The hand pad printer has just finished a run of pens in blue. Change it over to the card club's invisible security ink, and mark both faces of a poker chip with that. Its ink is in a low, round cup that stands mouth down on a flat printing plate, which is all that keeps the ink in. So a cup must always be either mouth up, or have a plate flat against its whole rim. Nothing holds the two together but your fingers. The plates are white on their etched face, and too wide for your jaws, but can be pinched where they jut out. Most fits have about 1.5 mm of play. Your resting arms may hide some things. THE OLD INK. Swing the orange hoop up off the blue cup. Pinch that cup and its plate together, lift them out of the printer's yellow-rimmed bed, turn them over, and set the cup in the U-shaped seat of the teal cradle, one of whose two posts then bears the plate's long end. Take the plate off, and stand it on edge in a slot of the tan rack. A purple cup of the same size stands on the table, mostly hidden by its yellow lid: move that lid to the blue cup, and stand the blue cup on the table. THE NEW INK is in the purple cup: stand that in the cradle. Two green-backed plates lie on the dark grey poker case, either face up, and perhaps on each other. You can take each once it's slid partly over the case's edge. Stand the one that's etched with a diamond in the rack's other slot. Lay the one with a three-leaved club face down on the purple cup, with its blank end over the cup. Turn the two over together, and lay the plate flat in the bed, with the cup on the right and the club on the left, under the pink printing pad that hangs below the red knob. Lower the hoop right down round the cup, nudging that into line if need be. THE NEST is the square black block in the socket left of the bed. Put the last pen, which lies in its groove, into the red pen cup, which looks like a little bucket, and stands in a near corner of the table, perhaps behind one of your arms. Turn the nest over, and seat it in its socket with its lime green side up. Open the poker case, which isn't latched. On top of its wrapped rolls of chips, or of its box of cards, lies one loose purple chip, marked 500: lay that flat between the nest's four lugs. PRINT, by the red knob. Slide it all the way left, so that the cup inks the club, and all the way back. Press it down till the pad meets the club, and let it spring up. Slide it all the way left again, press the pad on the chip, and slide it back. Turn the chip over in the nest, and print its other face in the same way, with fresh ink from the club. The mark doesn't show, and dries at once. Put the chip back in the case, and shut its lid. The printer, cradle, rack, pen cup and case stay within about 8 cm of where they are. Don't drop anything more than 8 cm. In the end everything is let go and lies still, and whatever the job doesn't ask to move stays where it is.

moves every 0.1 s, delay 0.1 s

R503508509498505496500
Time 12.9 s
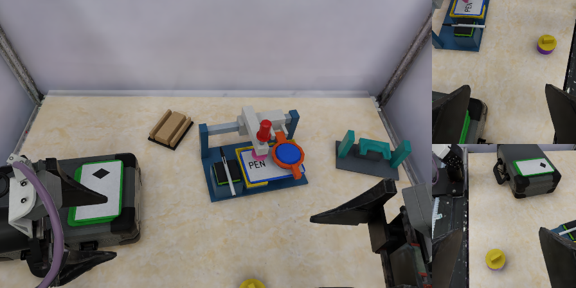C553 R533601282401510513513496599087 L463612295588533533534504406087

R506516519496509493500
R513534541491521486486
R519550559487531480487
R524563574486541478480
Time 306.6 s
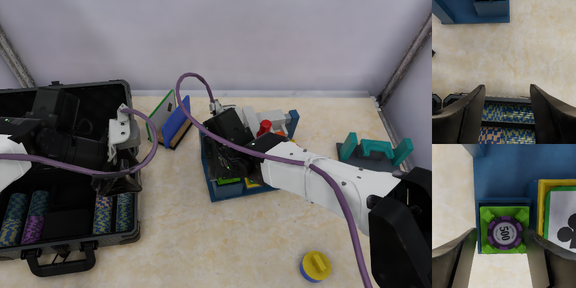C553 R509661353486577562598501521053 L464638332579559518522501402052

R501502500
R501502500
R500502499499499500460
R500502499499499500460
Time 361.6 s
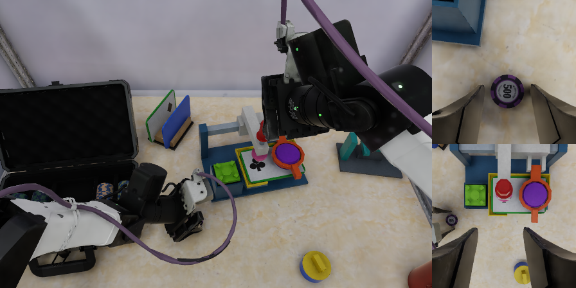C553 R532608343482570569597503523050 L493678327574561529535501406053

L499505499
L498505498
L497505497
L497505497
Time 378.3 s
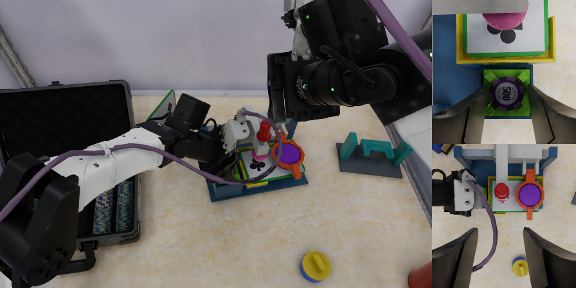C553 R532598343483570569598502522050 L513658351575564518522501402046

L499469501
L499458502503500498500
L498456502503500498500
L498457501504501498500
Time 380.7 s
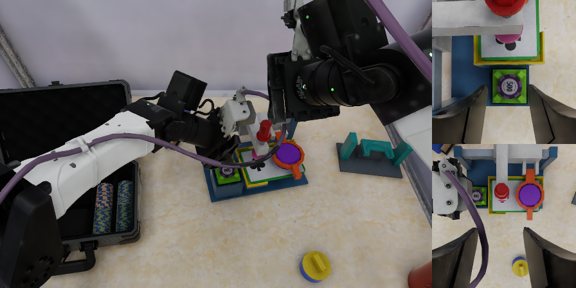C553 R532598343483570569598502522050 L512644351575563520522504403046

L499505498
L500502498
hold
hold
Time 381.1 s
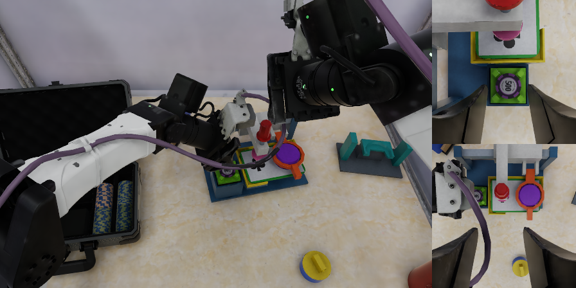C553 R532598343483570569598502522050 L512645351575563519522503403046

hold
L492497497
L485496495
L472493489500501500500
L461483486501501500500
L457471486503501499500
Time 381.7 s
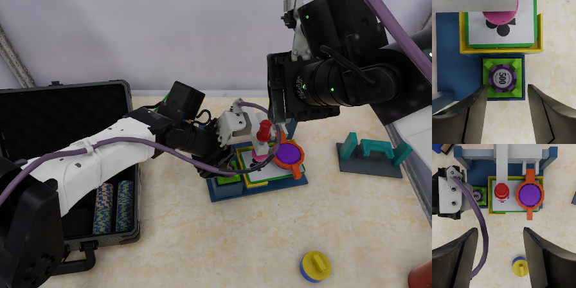C553 R532598343483570569598502522050 L508651348573566516522499402046

R500506501 L456465485505502498500
R500512503499501500500 L458468481504503498500
R500518504 L456477476502503499500
R500509503 L467484480
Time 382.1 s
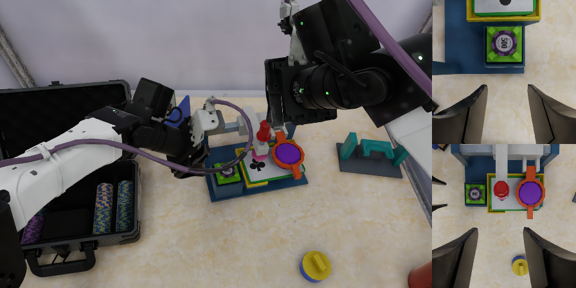C553 R532602343484572567598501522050 L495645345573565519523502403046

R499512507503500501500 L467485480
R499514509504501502500 L466484479
R500521512504501502500 L458484475
R501511510505501503500 L466483479
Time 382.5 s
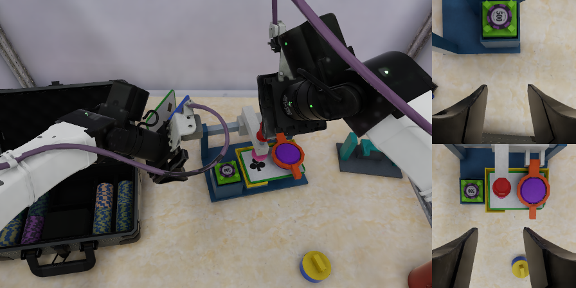C553 R532611344486575564598499522050 L485644341573566518522502403046

R500502513506501504500 L470482480
R499494514507500504500 L476485480500503498500
R498494513507500504500 L475489478498502498500
R500499511505500503500 L475489480498501498500
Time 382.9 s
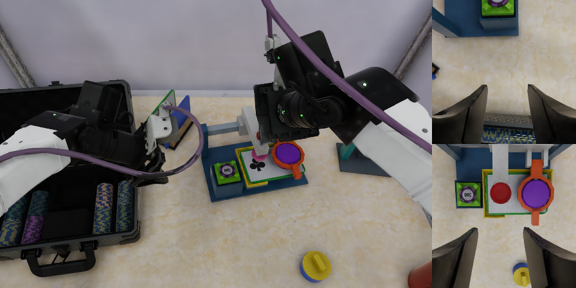C553 R531617347486575565598500521050 L475641338573565519522504403046

R500501509504500502500 L480488481499502498500
R500499508504500502500 L486488482499502498500
R500498507504499501500 L489490483499502498500
R500498507503499501500 L490490484498502498500
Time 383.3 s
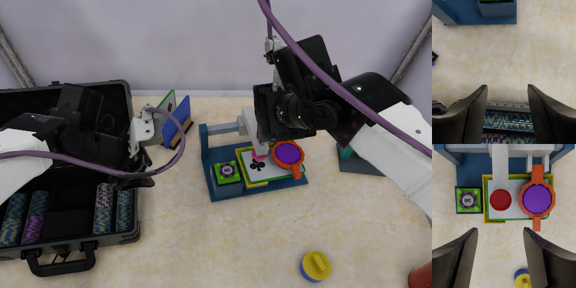C553 R531619349486573566598501520050 L469640336574565519523504403046

R500499506 L489491485498502498500
R501499506 L489490486
R500501506 L490489486
R501501506 L493489486
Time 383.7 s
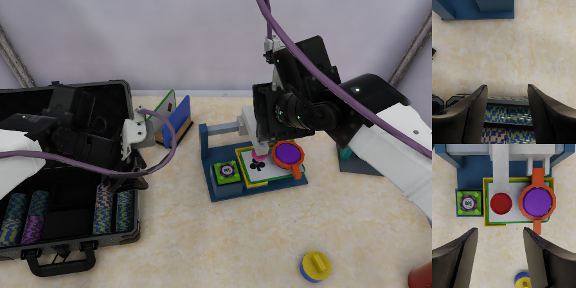C553 R531619350485572567598501520050 L466640334574565519522503403046

R501501505 L496488487
R501501504 L498489488
R501500503 L499491489
R500500503 L499491490
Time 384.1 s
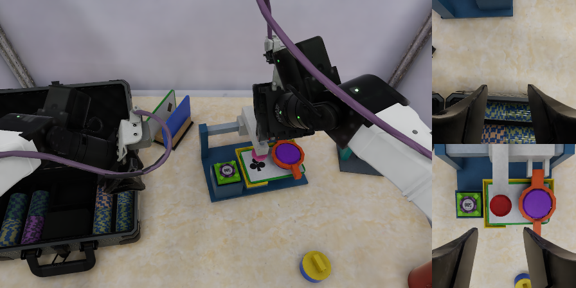C553 R531619351485572568598501520050 L465640333574565518521503402046

R500500503 L498491490
R500500503 L499492491
R501500502 L499494494
L500498497
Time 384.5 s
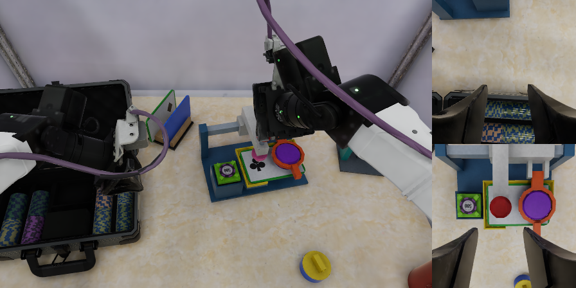C553 R531619351485572568598501521050 L465637331575564518521502402046

hold
hold
L500501502
L500501502
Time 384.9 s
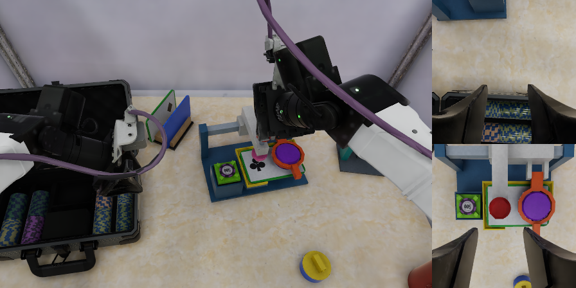C553 R531619351484572568598501521050 L465637330575564517521501402046

L500501502
L500501502
L500501502
L500501502
L500501502
L500501502
R499503502 L500501502
R499506504 L500501502
R498512508 L500501502
R497515511
R498513512
R497511512
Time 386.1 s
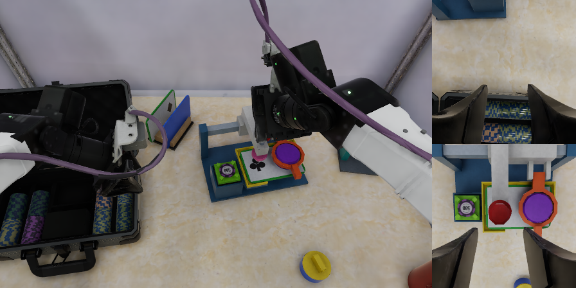C553 R530623353485572567598501521050 L465638330575564516521501402046

R497507511
R497506509
R498506508
R499506508
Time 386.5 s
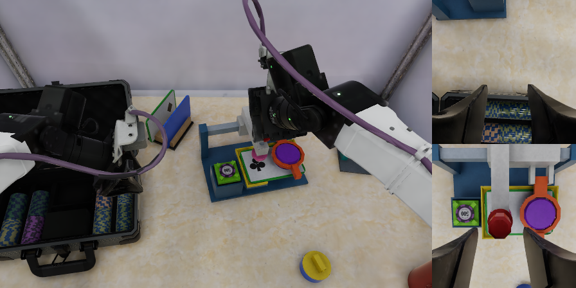C553 R530626355485572567598501521050 L465638331575564517521501402046

R499506508
R498507508
R498505506
R499503504
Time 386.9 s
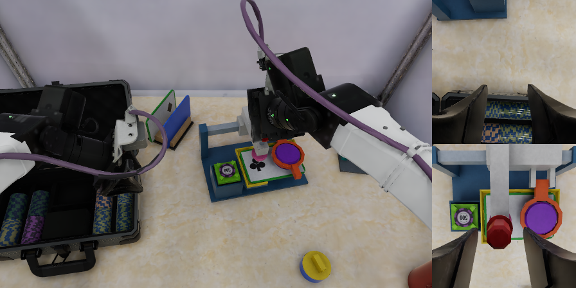C553 R529628357485572568598501521050 L465637331575564517521501402046

R499500503
R500499502
R500499502
R500499502
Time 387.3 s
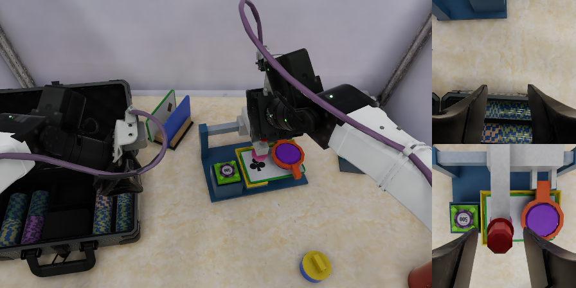C553 R529629358485572568598501521050 L465637331575564517521501402046

hold
R500500501500500500460
R500500501500500500460
R500500500500500500461
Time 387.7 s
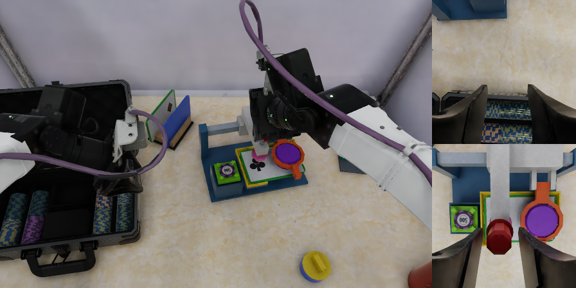C553 R529629358484572568598501521031 L465637331575564517521501402046

R501499501500501500479
R501500501500501500479
R501500501500501500479
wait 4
R496499500
R492499499
R480499497
R469498495
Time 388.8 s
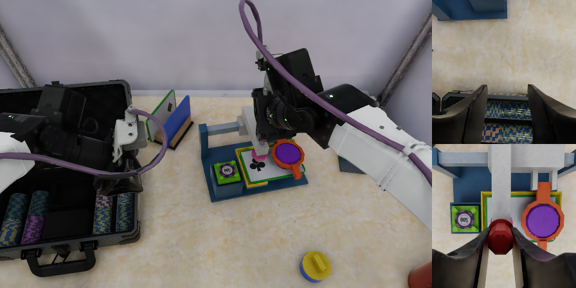C553 R529629358484572568598501521022 L465637331575564517521501402046

R459498494
R453498493
R464497495
R469497496
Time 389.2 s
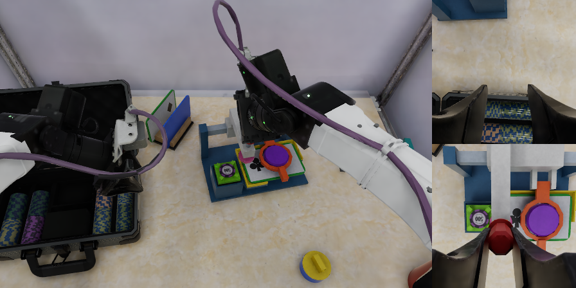C553 R520629356485573567598500521022 L465637331575564517521501402046

R473497497
R472497497
R474497498502501502490
R478497499502501502490
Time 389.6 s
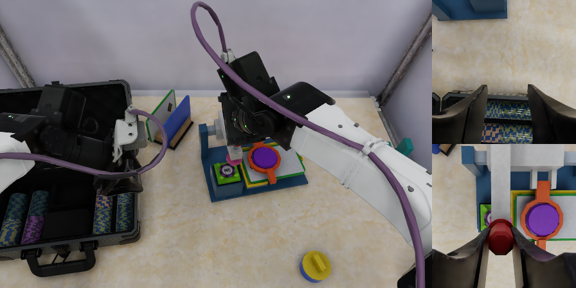C553 R513629354485573567598500521022 L465637331575564517521501402046

R481496499502501502490
R481496500502501502490
R486496501502501502490
R493496502502501502490
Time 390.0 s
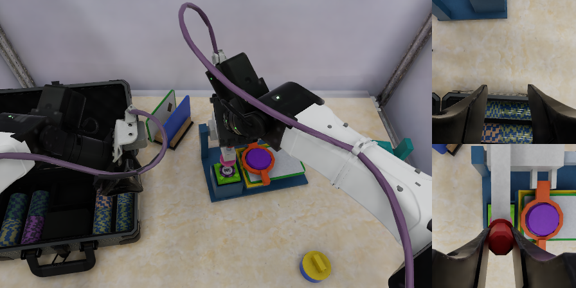C553 R510629354486573566598500521022 L465637331575564517521501402046

R494496502502501502490
R495496502502501502490
R497497503502501502490
R496496503502501502490
R495496502502501502490
R494496501502500502490
R494497501502500502490
R494497501502500502490
R494496501502500502490
R494496501502500502490
R496497502502501502490
R497497503502501502490
R497497503502501502490
R497497503502501502490
R497497503502501502490
R497497502502501502490
R497497503502501502490
R497497503502501502490
R497497502502501502490
R497497503502501502490
R497497502502501502490
R502497503
R506497504
R519497506502501502490
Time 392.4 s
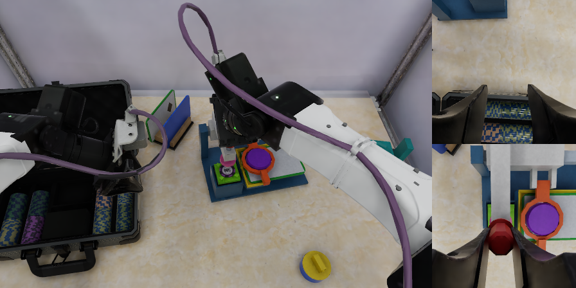C553 R510630354486574566598500521022 L465637331575564517521502402046

R530495508
R540493509
R550492510
R542493509
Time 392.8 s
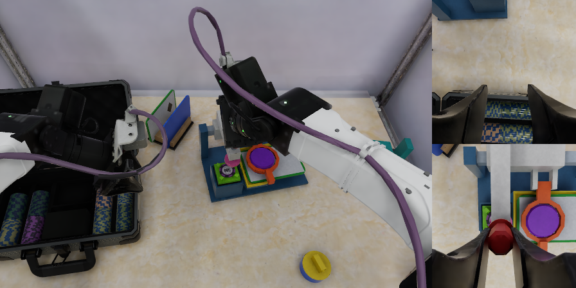C553 R514630355485572568598501521022 L465637331575564517521502402046

R538495508500499500490
R532497507
R531498506
R529497506
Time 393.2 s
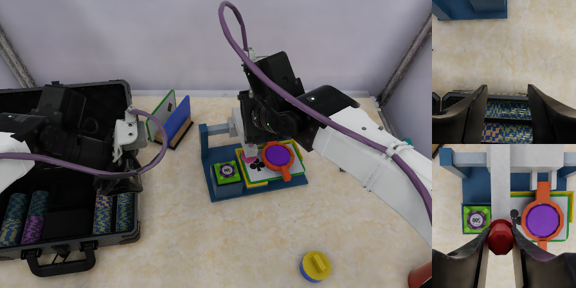C553 R523629357485572568598501521022 L465637331575564517521502402046

R527497505
R523498504
R522498504
R518498503
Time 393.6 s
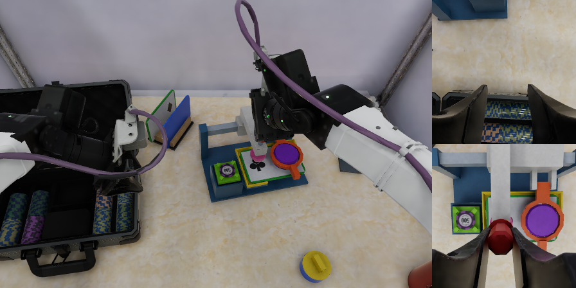C553 R529629358485572568598501521022 L465637331575564517521502402046

R512498502
R509497501
R508497501
R506497501
R505497501
R505497501
R505497501
R505497501
R505497501
R505497501
R505497501
R505497501
R505497501
R505497501
R505497501
R505497501
R505497501
R505497501
R506501501
R506505501
R506516501
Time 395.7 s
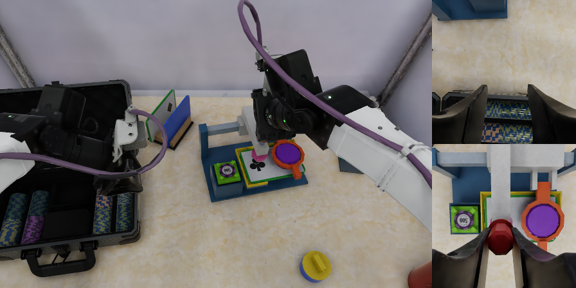C553 R529630358485572568598501521022 L465637331575564517521502402046

R506525501
R506532501
R507535501
R500500500500500500490
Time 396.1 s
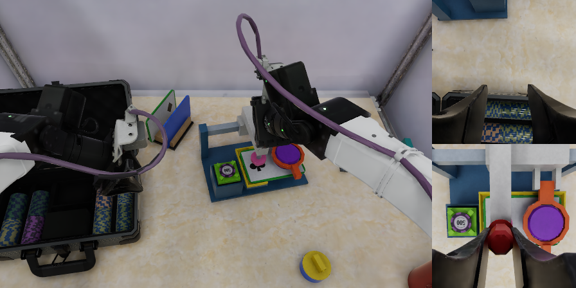C553 R529634358485571569598501521022 L465637331575564517521502402046

R500500500
R499500499497499499490
R501502500497500499490
R502503500497500499490
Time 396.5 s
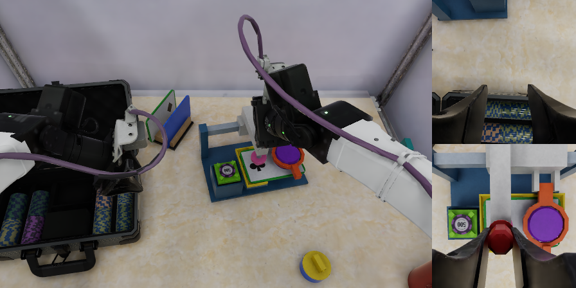C553 R529633358484569571598501520022 L465637331575564517521502402046

R502503500497500499490
R502507500497500499490
R503510501496500499490
R504519501496500499490
R505527501495499499490
R504535500494499499490
R504541500493498499490
R505543500492498498490
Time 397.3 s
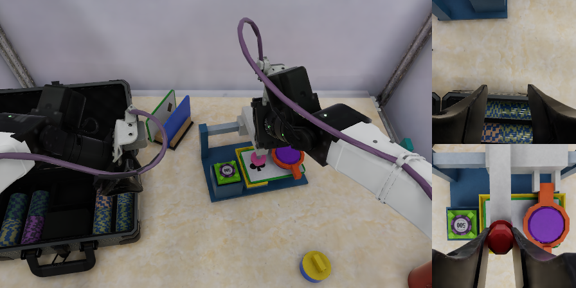C553 R529634358484568572598501520022 L465637331575564517521502402046

R505547500491498498490
R505541500490498498490
R505535500490498498490
R504521500489498498490
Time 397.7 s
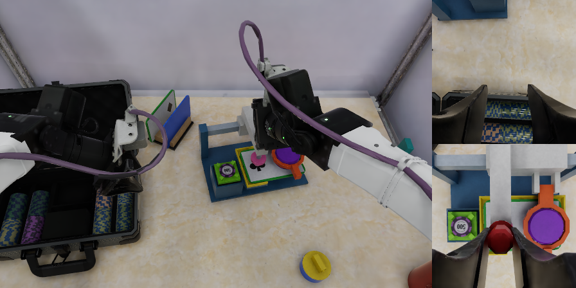C553 R529634358484566573598502520022 L465637331575564517521502402046

R503507501489498498490
R503493502489498498490
R503480502491499499490
R504477502494499499490
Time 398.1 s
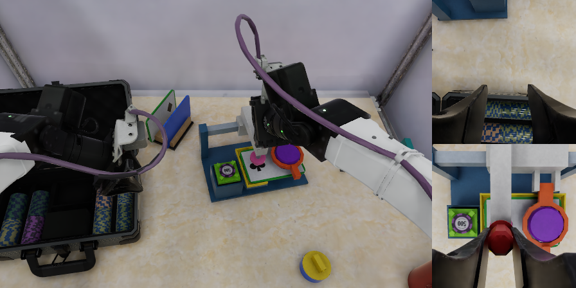C553 R528632358484570569598501522022 L465637331575564517521502402046

R505479502496499500490
R504488503497500500490
R505489503
R505488503
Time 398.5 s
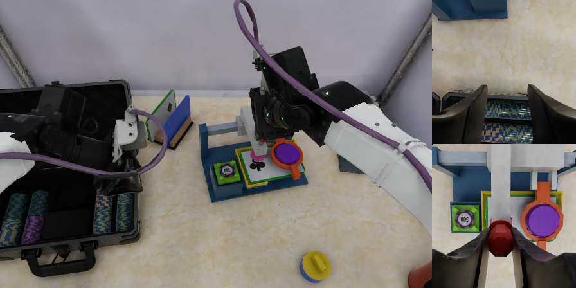C553 R528629358485573567598500522022 L465637331575564517521502402046

R505488503
R500489502
R494489501
R481490498
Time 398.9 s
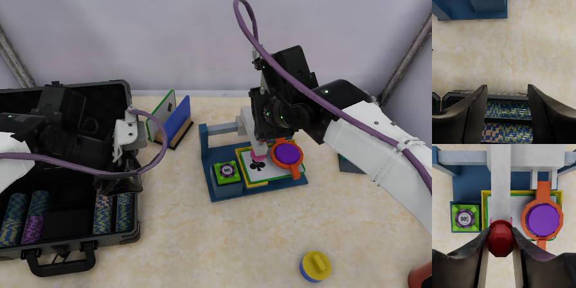C553 R528629358485574566598500521022 L465637331575564517521502402046

R468491495
R460492495501500502490
R459493494
R465493496
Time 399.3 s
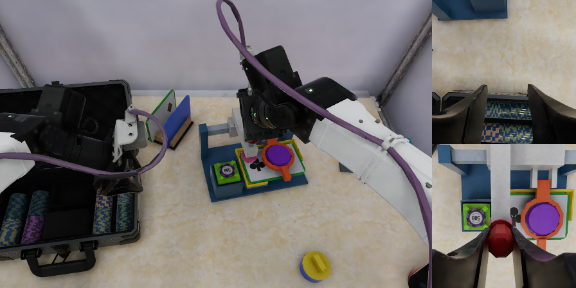C553 R521629356486575565598500521022 L465637331575564517521502402046

R472494497
R477494498
R480494499
R483494499
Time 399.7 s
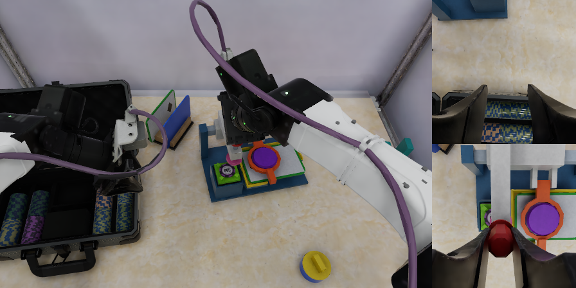C553 R513629355486575565598500521022 L465637331575564517521502402046

R484495500
R486495500
R488495500
R490495501
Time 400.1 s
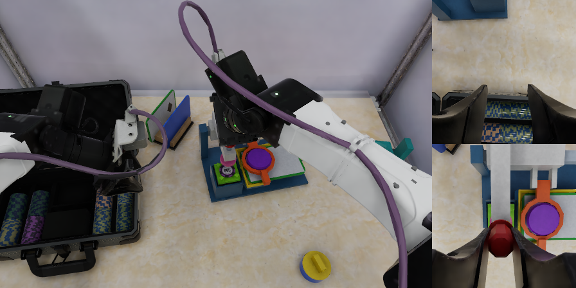C553 R510629354486575565598500521022 L465637331575564517521502402046

R490496501
R492496502
R494496502
R494496502
R494496502
R493496502
R493496502
R494496502
R494496502
R494496502
R494496502
R494496502
R494496502
R494496502
R494496502
R494496502
R494500502
R494505501
R494516501
R494527500
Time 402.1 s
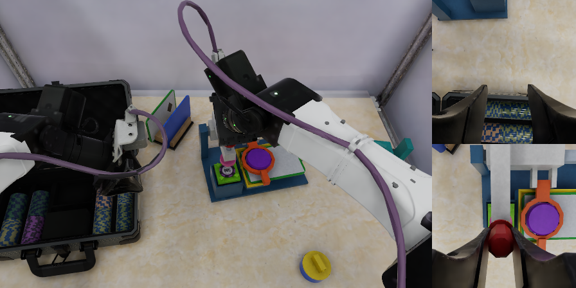C553 R510629354486575565598500521022 L465637331575564517521502402046

R494537500
R494541499
R494542499
R494553498
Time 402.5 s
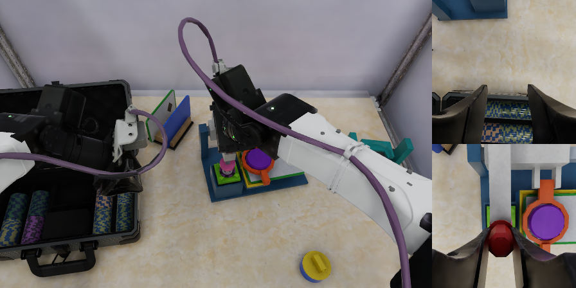C553 R510634354486572568598500520022 L465637331575564517521502402046

R494557498496498500490
R494561497494498500490
R493557497491497499490
R493552496490496499490
